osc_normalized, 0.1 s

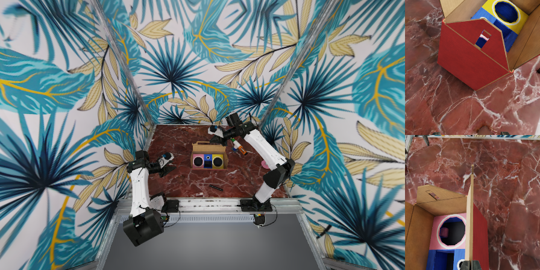R 312 -7 306, 3 79 -61, 100 -2 3, 2. L 197 235 214, 41 -72 -56, -87 -50 0, 44. Camera -105 62 890, 63 -2 -78, -1 -100 2

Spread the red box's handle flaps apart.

[0.034, -0.002, -0.012, 0.000, 0.000, 0.000, 1.00, 0.000, 0.000, 0.000, 0.000, 0.000, 0.000, 0.05]
